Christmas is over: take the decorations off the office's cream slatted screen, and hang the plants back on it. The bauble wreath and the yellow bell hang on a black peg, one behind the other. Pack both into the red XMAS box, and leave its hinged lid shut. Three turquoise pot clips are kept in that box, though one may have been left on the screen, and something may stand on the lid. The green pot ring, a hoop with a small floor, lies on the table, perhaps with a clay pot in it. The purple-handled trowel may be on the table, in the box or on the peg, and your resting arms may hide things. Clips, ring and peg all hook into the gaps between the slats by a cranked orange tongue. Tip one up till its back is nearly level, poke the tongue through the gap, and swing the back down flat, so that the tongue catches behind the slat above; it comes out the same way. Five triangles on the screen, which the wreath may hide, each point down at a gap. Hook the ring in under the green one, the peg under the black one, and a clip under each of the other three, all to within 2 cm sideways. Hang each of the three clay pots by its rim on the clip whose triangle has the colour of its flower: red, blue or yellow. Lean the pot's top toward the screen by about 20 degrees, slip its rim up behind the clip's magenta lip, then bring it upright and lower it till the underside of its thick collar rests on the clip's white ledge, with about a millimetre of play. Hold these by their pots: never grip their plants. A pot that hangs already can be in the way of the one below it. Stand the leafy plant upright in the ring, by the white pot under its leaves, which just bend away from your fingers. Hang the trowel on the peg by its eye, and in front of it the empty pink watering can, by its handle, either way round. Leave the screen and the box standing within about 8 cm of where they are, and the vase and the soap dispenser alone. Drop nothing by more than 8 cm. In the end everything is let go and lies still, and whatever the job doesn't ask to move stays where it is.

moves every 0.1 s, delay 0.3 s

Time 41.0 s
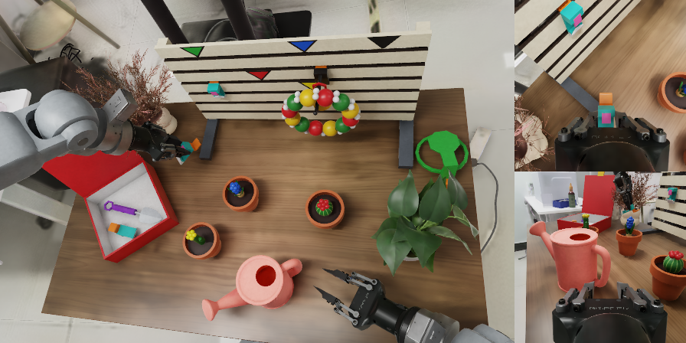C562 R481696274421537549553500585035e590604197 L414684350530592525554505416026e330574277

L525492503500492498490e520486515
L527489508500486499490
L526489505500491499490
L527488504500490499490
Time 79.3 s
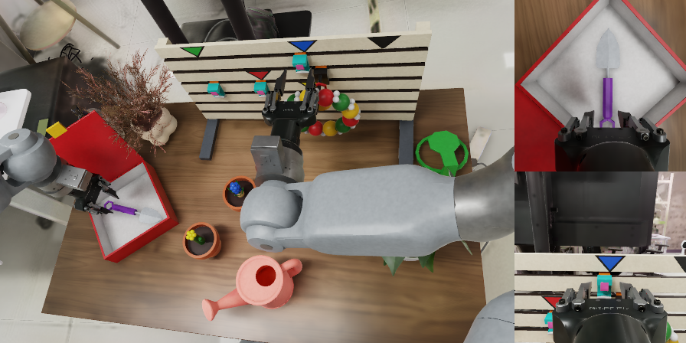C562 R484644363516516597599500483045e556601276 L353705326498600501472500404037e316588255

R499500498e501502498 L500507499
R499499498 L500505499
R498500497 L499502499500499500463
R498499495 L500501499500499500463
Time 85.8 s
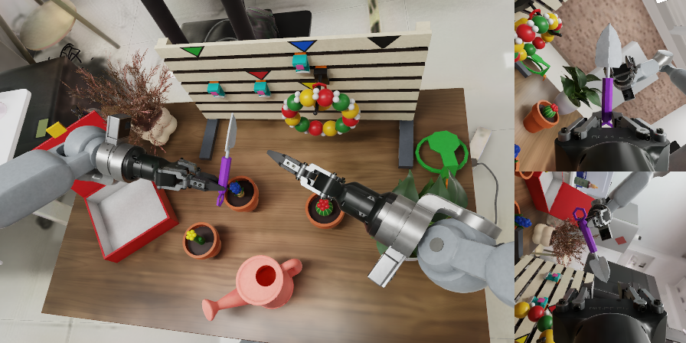C562 R471636316418495557487405473038e589581231 L449650310595508469488420442016e329600273

R503503499503498497500 L511491501497499496490e505501506
R502504497503497496500 L511491502496498496490
R502503497503497496500 L511492501497498496490
R502503499503498497500 L510493500498499497490
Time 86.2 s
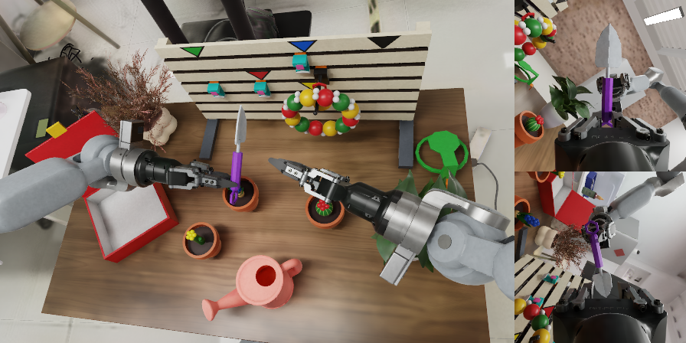C562 R472638314414497551482408464038e590581230 L456647309596497472483416449016e331603274

R502502499502498498500 L509492501498499497490
R502502499501499498500 L507493501498499497490
R501502499502499498500 L506495501
R501502499502499498500 L507494502499499498490
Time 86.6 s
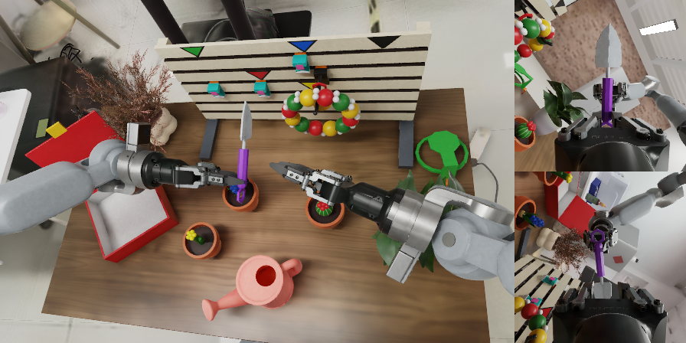C562 R472639312412498548480411459038e590580230 L459645309596492474480414453016e332604275

R501502499501498498500 L507492502499499497490
R501502500 L506494501
L503495502
L502496502
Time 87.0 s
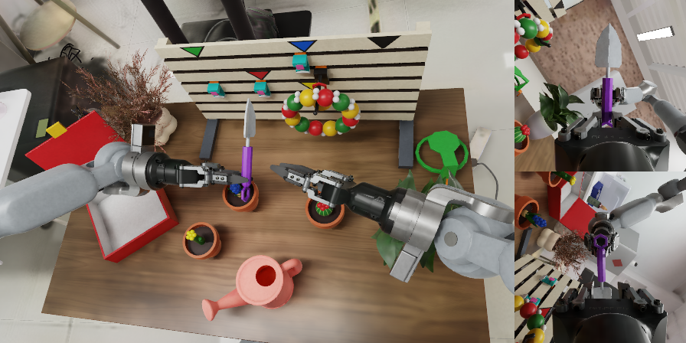C562 R472639312411499546478413457037e590580230 L462644309596489476479413455016e333605276

L501496502
L501496502
L501496502
L501497502
L501498501
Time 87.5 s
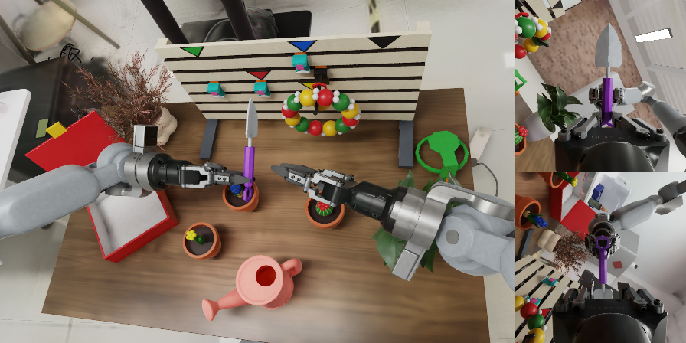C562 R473639312411500545478413456037e590580230 L463643309596488476478413455016e333606276

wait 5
R491501506502497502500
R483501512504495504500
R482503513503495504500
R486503510501498502500
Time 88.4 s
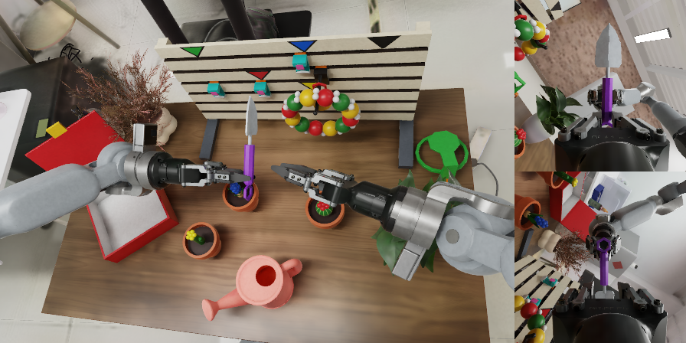C562 R472639312410499544479413456038e589580231 L463643310596487476477414455016e333606276

R488502508
R489500505
R491499504
R493499504
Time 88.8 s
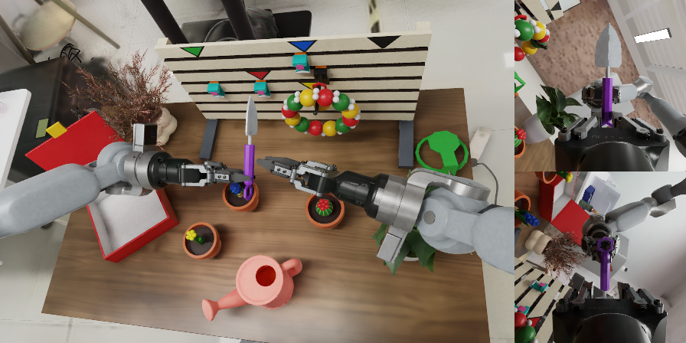C562 R465640316408494540485414452037e585582242 L463643310596487476477414455016e333605276

R494499503
R495500503e499506502
R495500503e499506501
R495500503
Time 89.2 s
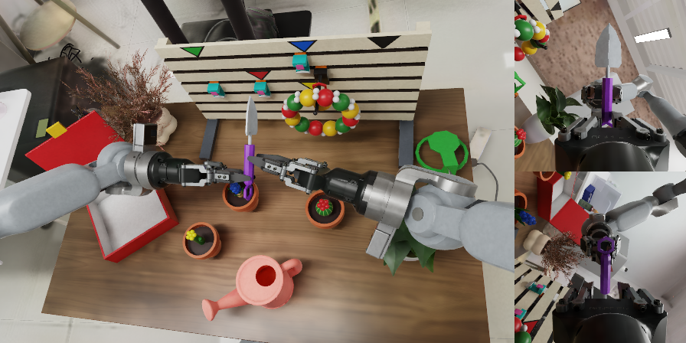C562 R462639317408494540485414452038e584583245 L463643310596487476477414455016e333605276

R496500502500500500462
R498500501500500500462
R500500501500500500473
R500500501500500500484
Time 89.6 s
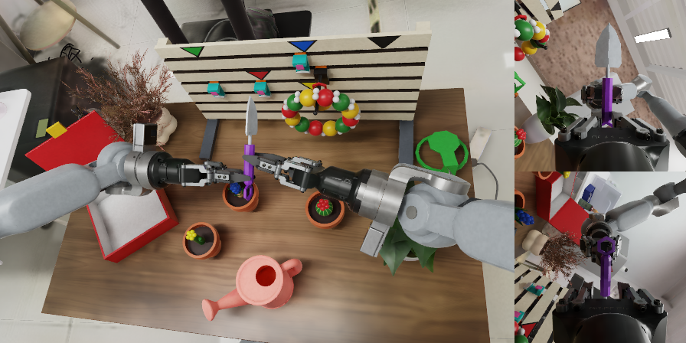C562 R460639318408494539485414452032e584584246 L463643310596487476477414455016e333605276

R500500501500500500484
R500500501500500500484
L499500500499500500517
L499501500499500500517
L497501501500500500515
L496502501500500500505
